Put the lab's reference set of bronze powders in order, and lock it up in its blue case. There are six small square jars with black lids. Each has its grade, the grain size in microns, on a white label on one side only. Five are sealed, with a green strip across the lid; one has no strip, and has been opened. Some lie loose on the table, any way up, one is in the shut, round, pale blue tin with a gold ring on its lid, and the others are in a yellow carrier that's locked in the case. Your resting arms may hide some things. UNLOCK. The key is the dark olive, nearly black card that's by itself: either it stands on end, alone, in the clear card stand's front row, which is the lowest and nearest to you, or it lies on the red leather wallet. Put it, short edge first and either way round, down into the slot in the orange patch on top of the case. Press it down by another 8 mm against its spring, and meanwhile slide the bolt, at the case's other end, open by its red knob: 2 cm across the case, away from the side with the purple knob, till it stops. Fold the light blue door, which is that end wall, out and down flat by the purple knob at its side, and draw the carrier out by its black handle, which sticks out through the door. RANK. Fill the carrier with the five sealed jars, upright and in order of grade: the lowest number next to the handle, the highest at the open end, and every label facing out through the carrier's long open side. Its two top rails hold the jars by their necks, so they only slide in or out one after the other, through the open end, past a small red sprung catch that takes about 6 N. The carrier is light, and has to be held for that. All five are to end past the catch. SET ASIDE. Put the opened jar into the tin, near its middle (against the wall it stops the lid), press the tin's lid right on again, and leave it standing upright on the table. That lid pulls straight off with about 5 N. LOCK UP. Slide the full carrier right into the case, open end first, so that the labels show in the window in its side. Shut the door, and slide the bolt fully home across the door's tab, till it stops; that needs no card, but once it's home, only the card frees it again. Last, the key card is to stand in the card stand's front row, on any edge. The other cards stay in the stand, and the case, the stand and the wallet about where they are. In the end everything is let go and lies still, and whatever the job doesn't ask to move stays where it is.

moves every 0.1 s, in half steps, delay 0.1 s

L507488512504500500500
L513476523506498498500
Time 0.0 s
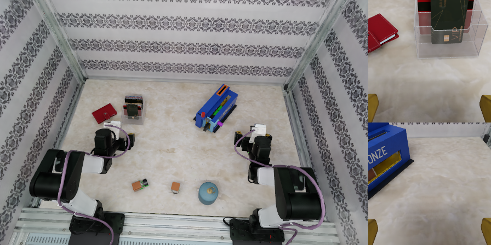C558 R579718373510540591599497490093 L429727377507553584600501491093

L525448553514496497488
L538418582522494495488
L547400600528492493485
L543402600526490493491
L525440565516490493495
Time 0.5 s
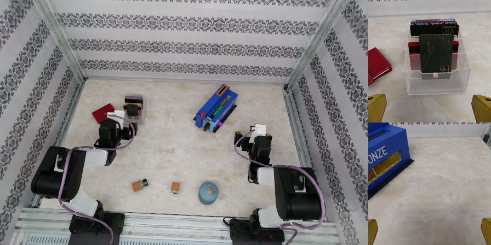C558 R579718373510540591599497490093 L435717387508544589600500490078

L508472534506492496500
L499496510500492498500
L498500508
L500498508
L502498508
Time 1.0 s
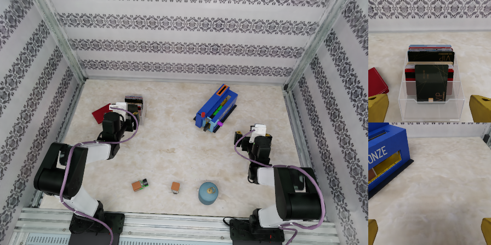C558 R579718373510540591599497490093 L437710394507538592600499493073

L502496508
L502492508
L500492506
L500496502
hold
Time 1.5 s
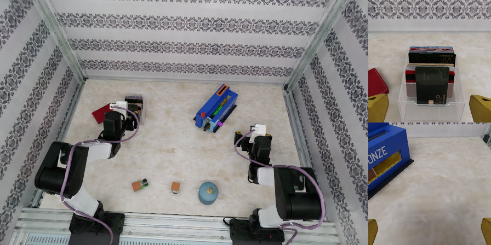C558 R579718373510540591599497490093 L437710395505538592600498495073

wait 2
L502506508
L503510516
L506518536500502500500
L509520550
L508508540
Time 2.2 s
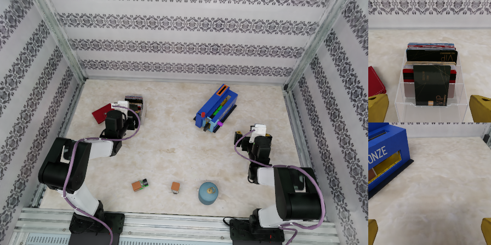C558 R579718373510540591599497490093 L438713397505540591600499495073

L506502538506502500500
L504494538508502498500
L504494542510502497500
L504496536508502498500
L502496530508502498500
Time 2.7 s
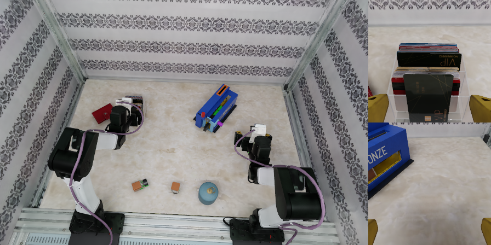C558 R579718373510540591599497490093 L439718404505543590600499495073

L501488524510502497500
L501488522510502497500
L501488520510504497500
L501488522510504497500
L501486524512504497500
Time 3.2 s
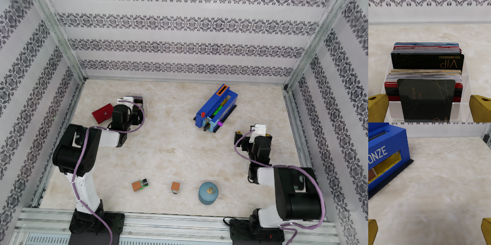C558 R579718373510540591599497490093 L440721407505544590600499495073

L501488524512502497500
L501488524512502497500
L499484520512502497500
L499480516512504497500
L499478512512504497500
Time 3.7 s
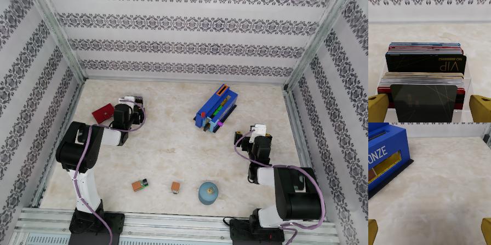C558 R579718373510540591599497490093 L441722409505544590600499495073

L499478512510504497500
L499478512510502497500
L499480512510502497500
L499482510510502499500
L500488506506504500500
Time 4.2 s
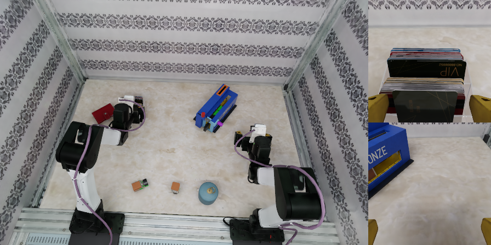C558 R579718373510540591599497490093 L440721410505542591600499495073

L502494502
hold
hold
hold
L500502500500500500494
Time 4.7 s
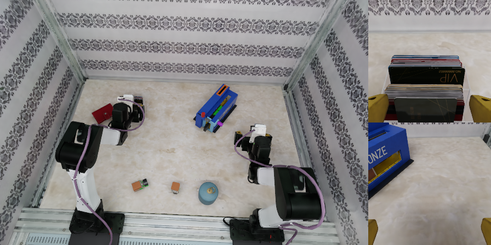C558 R579718373510540591599497490093 L440719411506539592600498494073

L500502500500500500494
L500502500500500500488
L500502498500500500488
L498504498500498500488
L498504498498498500488
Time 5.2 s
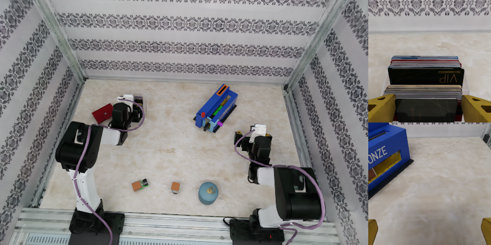C558 R579718373510540591599497490093 L440719411507539592600499494058

L498504498498498500488
L498504498498498500488
L498504498498500500494
L498504498498500500494
L498504498498498500494
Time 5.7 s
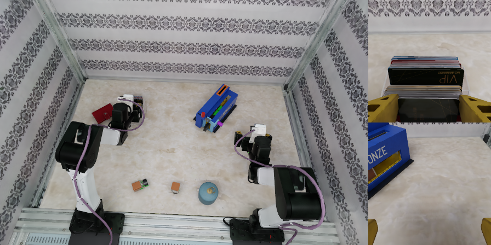C558 R579718373510540591599497490093 L440719411507539592600499493053

L500504498498498500504
L498488500
L500470502
L500440508
L501412514
L499382518
L499370520
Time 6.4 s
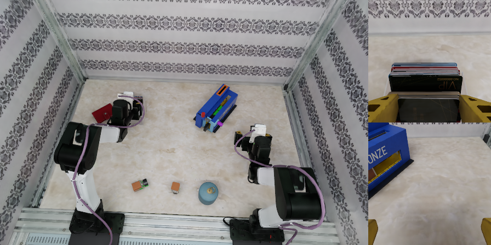C558 R579718373510540591599497490093 L441714413506540591600499494053

L496408508
L494454494
L493490486492500502500
L495494486492500500500
L495486488
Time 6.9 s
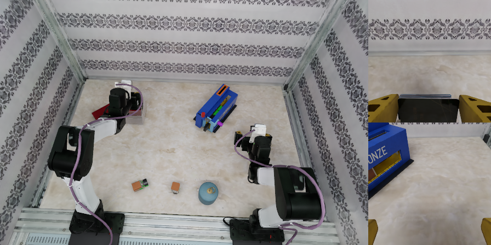C558 R579718373510540591599497490093 L441702416506539592600499494053

L497482490
L498476492
L500476496
L500484498
L502496500
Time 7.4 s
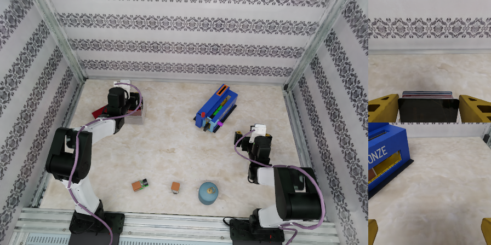C558 R579718373510540591599497490093 L440701415506540591600499495053

hold
hold
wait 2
R484492493502486494500 L514496491501506490500
R465484488505470486500 L525494481503510478500
R435468475513442473500 L550488457502520456500
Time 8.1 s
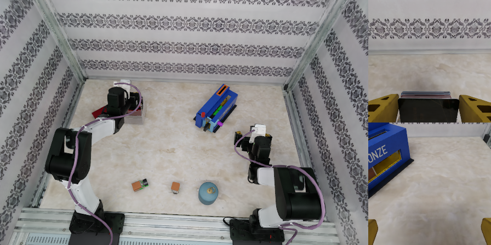C558 R578718373509540591600496492093 L441700415508540591600497493053

R406448471522420463500 L569484438501526436500
R388432468534406456495 L586478429500534424500
R382426466542400452495 L596470429498538416500
R378428462549400449494 L600466427494542416500
R378426460557400449500 L604462423488546417500
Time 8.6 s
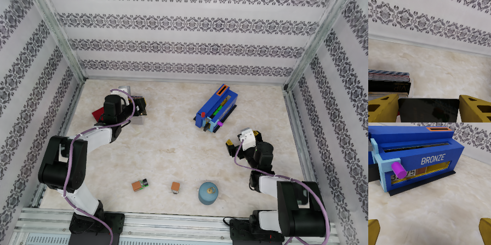C558 R562713367473533590590474536088 L451699404535536587590460480053

R378424456566400453500 L608460418482550419500
R377422452572402454500 L612460414478552421500
R375420450578402458495 L611462408472556425500
R375418450584404462495 L609464404468558430500
R381418454590408465495 L607464402463562436500
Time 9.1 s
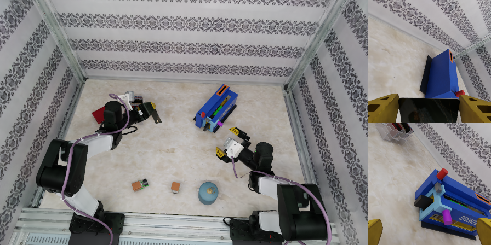C558 R541704359432520571548438563083 L469695391570522568554421470053

R385420452593412471500 L605468400459564442500
R387424450595414477500 L603478399451566450500
R391426448597416481500 L601490399446568459500
R395430447599420487495 L599496401442570467500
R399434447600422493495 L597490405441572473500
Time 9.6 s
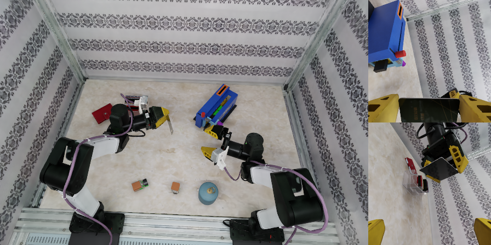C558 R519692352406506532507407536079 L488688374594507533514403482053

R434456459572444496500 L569488434459552482500
R467474474544466498500 L538492460477532489500
R491488484524484499500 L515504481490514495500
R496492492512490499500 L510510491494508498500
R498492498506494500500 L510514495496504498500
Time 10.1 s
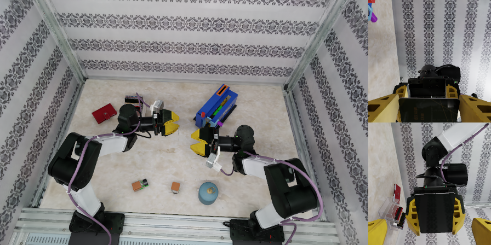C558 R509686346400502507498400503075 L497684365600502508502400500053

R498492500 L508516498
R498494502 L508514500
L506510498
L504504498
R500504502
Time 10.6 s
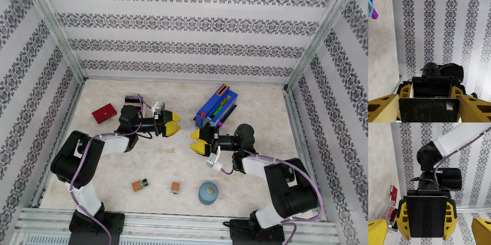C558 R509684345400501504499400498075 L498686364600501506501400502053

R500504502
R500504502 L500504502
L500504502
L500504502
hold
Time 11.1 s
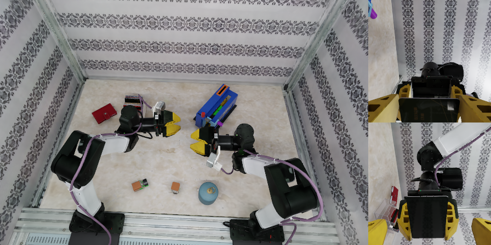C558 R509685345400502504498400499075 L498686364600501506501400502053

hold
R480502505500496502495
R466504508500492502495
R456502510500488502500
R464496506504490502500
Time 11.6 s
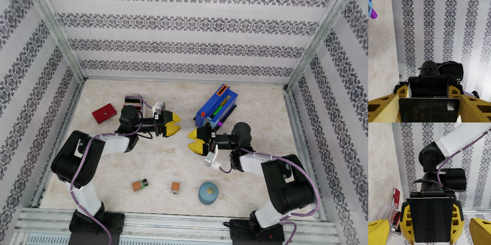C558 R507686346400502502498400501071 L498686364600501506501400502053

R472490503506494502500
R476492499
R476498499
R482504501
R484506505
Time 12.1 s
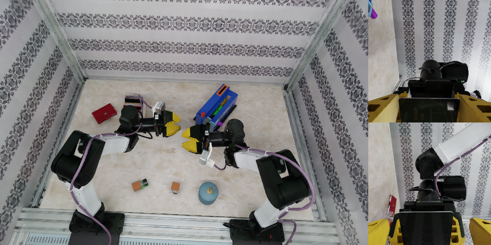C558 R500685346400501495499400499071 L498686364600501506501400502053

R482506505
R478504505
R480504505
R488504509
R494504508500506500500
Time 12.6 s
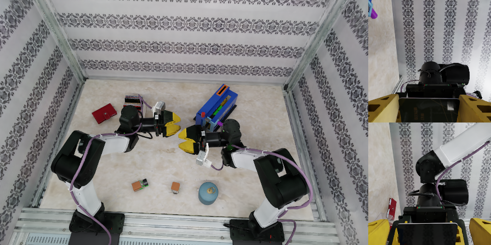C558 R498685345400501494499400500071 L498686364600501506501400502053

R494504508
R496504508
R496504506
R496502504
hold
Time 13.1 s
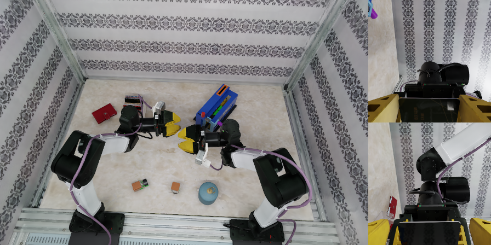C558 R497685346400502496498400500071 L498686364600501506501400502053

hold
hold
hold
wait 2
R500500500500500502494
R500500500500500502494
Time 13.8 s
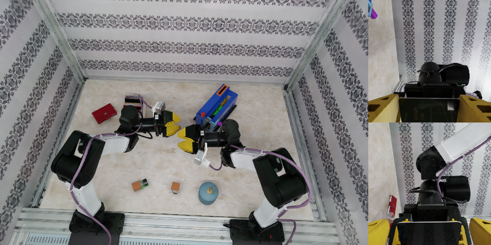C558 R497686347400502497498400500070 L498686364600501506501400502053

R500498498500500502488
R502494498502500502488
R502494498502500502488
R502496498500500500488
R502496496500500500488
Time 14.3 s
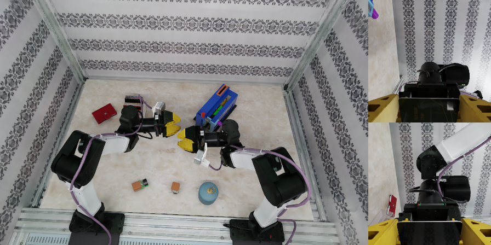C558 R497686347400501497499400500053 L498686364600501506501400502053

R502498498500500500488
R502498498500500500494
R502498498500500500494
R502498498500500500494
R500498498500500500504
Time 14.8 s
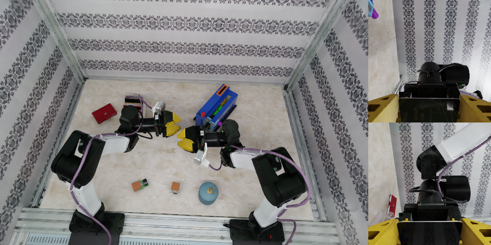C558 R497686347400501498499400500052 L498686364600501506501400502053

R502498498
R500498498
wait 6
L498498500500500500528
L498498500500500500528
L498498500500500500517
hold
R500506500
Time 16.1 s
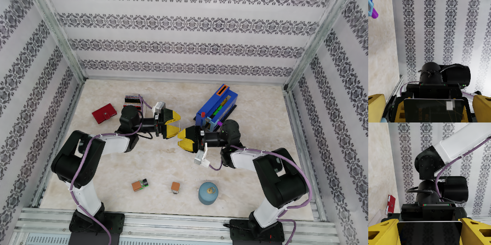C558 R497685347400501498499400499052 L498686364600501506501400502079

R500504500
R500504500
R500504500
R516504501
R532506500
R563504513490504499500
R587498526484508499500
R597492553464518500500
R594494569446526501500
R588498582430530504500 L504500506516494503500
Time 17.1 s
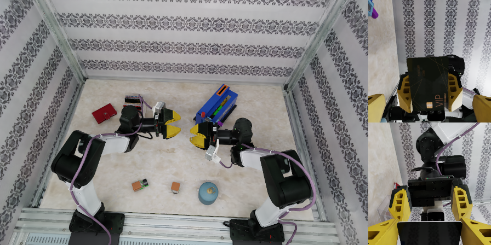C558 R510686353400502508499400510052 L498686364600501506501400502079

R585494592424534508500 L509502512530486506500
R585488602425538512500 L513504523561474517494
R588492606421542514500 L520502533583466526494
R590500610419544518500 L522500537600462537488
R592508613417548520500 L520502545607462547488
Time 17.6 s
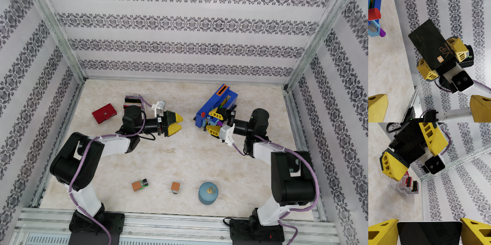C558 R527684371405504530511413548052 L501688367598507516510403479072

R594516615415548524500 L517504551607464557488
R596522617415550528500 L515504553607466565488
R598522617418552532500 L513506551606472571488
R598520615420554534500 L511508550602476577488
R600518615424556538500 L508506548599482585488
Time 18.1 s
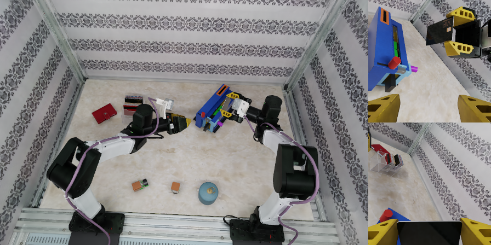C558 R545683392417511554541445573052 L506690373589522540545440434049

R602518615426556540500 L506504548595486589489
R604522615428558542500 L500502534570490567494
R606522615430558544500 L491504522542492544500
R578524580450544533500 L487510515521494525500
R550524545467528522500 L493502510513496513500
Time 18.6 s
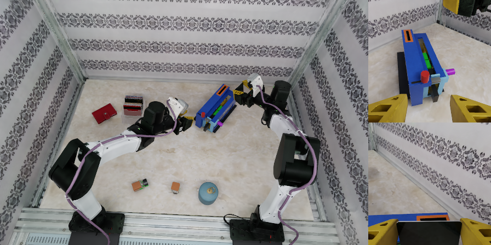C558 R561683411434519572570484569052 L508690378576533555561491421037

R525526519481514513500 L498494508510496507500
R517518515490506507500 L500490506510498503500
R515514515496504504500 L502488504508498500500
R513510515 L504488502
R513506513 L506488502
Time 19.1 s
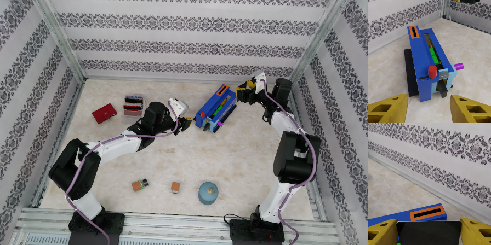C558 R566686415440524576579501562052 L506692380573536558563499422037

R511496509 L504488500
R506490506 L504488502
R502490504 L502488502
R498494502 L502488502
R498496502 L502490502
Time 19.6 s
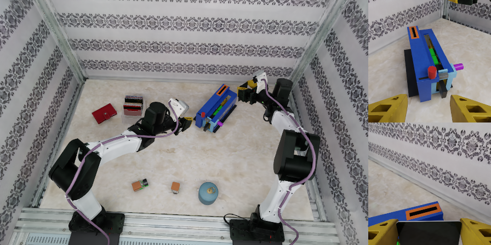C558 R567687416441525577579502561052 L506692379573536559563500422037

R498496502 L502492502
R498496502 L502494500
R498496500
R498496500
hold
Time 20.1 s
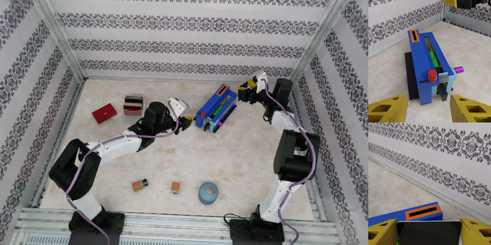C558 R567687416441524577579501561052 L507691380573534559563500422037

hold
hold
hold
hold
R485496513506488506500 L506504504
R471490528515476513500 L514510509
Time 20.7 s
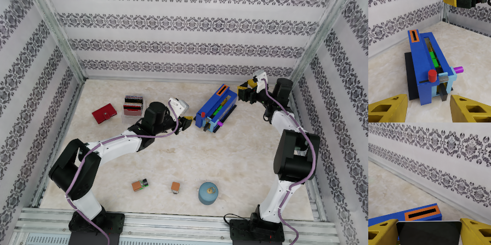C558 R567686417441523577579500561052 L507690380573534559563500422037

R458484540521466519500 L531522520
R452480539523462525500 L544540532
R448472533523462523500 L550564539494498504500
R441464529523462523500 L548576540492498506500
R437468525517472515500 L546572540492496506500
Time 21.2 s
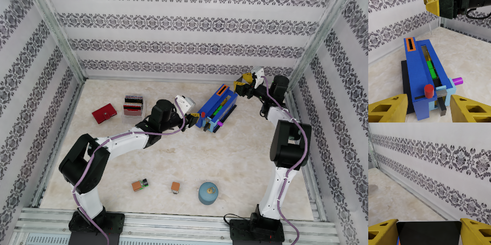C558 R563686426427507568569501573052 L514691384575532558561500421037

R439476521509480510500 L546564540494496504500
R456486510502488506500 L530552529496496502500
R463500512500494504500 L523554523496496502500
R471516516 L519558523496496504500
R475522515494498502500 L517554521496496504500
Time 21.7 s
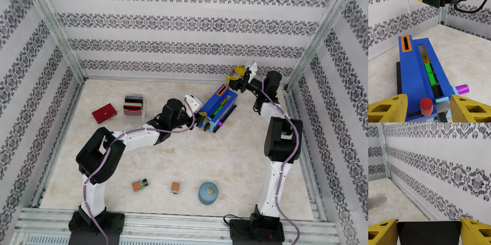C558 R554682430421498561561497579052 L522697389575532558562500421037

R479530513494500502500 L513556517494496504500
R486528509 L507556512494498504500
R492528508 L507554514494498504500
R494524508 L505552510494498504500
R494524508494502502500 L505552510494498504500
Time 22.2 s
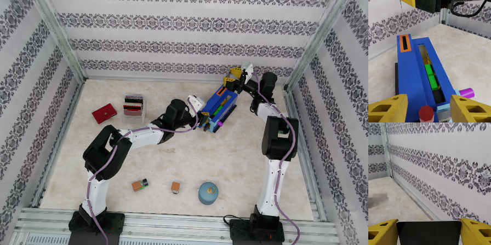C558 R552686432420499559559497580052 L524700391574532559562500421037

R494526506494502502500 L504550508494498504500
R492528506494502502500 L505554510494498504500
R492530506 L505556510494498504500
R492528506 L504554508494498504500
R492524504494502502500 L502550506494498506500
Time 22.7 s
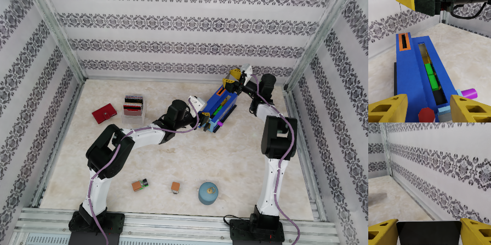C558 R551689432419498559559497580052 L525702392575531559562500421037

R492518504494502502500 L500544504494498504500
R492514504494502502500 L500540504494498504500
R492516504494502502500 L500542504494498504500
R494516504494502502500 L498544504494498506500
R496514504494502500500 L498540504494498506500
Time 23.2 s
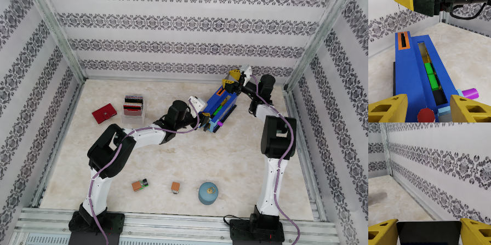C558 R551690432419498559559498581052 L526704393574532559562500422037

R498510502 L498526502
R500506502 L498512500
R502506502
R500506500
R500506500
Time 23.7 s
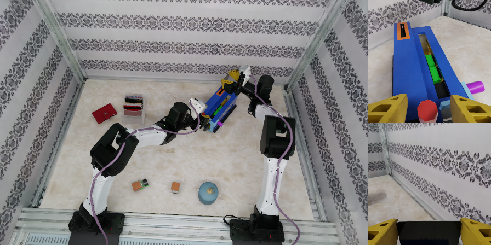C558 R551691433420499560560499580052 L526708393573534559563500422037

R500506500
R500504500
hold
hold
hold
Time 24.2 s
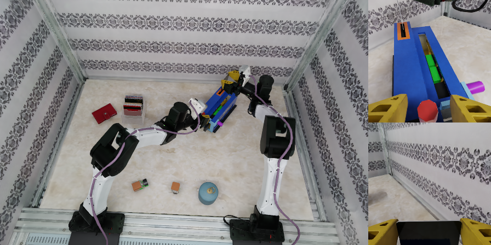C558 R551692433420500560560501580052 L526708393573534559563500422037

hold
hold
R500496498
R500496498
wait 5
R498506500502500500508 L500502500500500500495
R498516500 L500502500500500500495
R498526500 L500502500500500500495
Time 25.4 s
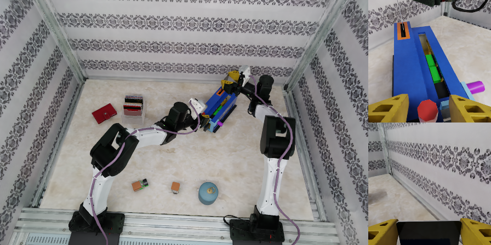C558 R551692433420500560560500580053 L526708393573534559563500422035

R496536502 L500502500500500500495
R498546502 L500502500500500500495
R496548502 L500502500500500500495
R498542500 L500500500500500500495
R500536500 L500500500500500500495
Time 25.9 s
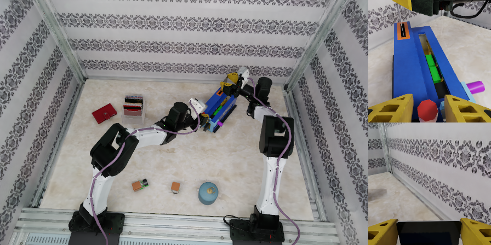C558 R550696433420500560560500580053 L526708393573534559563500422025

R502538500 L500500500500500500495
R504542500 L500502500500500500495
R504548500 L500502500500500500495
R504552502 L500500500500500500495
R506550502494504502500 L500500500500500500495
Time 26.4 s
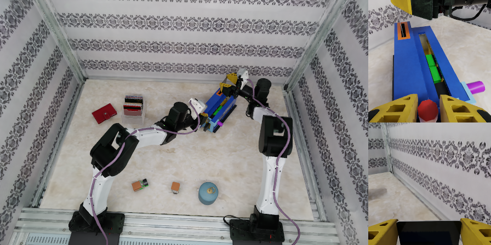C558 R549696433419498558558497581053 L526708393573534559563500422017

R506550504492504502500 L500500498500500500495
R506550504490506503500 L500500498500500500495
R508550504490506503500 L500502498500500500508
R508550504490506503500
R508550504488506503500
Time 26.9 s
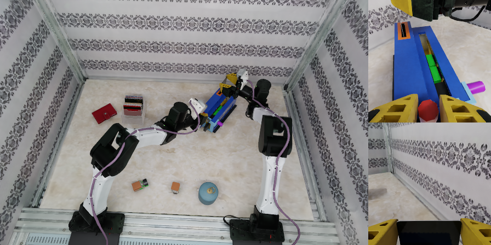C558 R549696433418497558558495581053 L526708393573534559563500422017

R508548506488506503500
R508548506486506503500
R508546506484506503500
R508534506484506501500
R508520506484506501500
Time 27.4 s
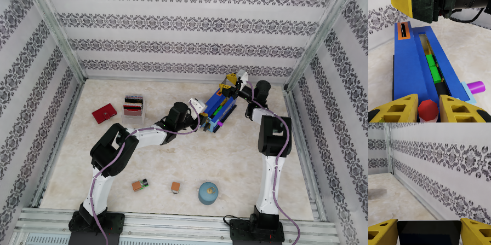C558 R549697432418496558558494581053 L526708393573534559563500422017

R510506505484506503500
R508494506484506503500
R510478505484506503500
R508466506486506501500
R510452503486506501500
R508430502494504500500
R506418498
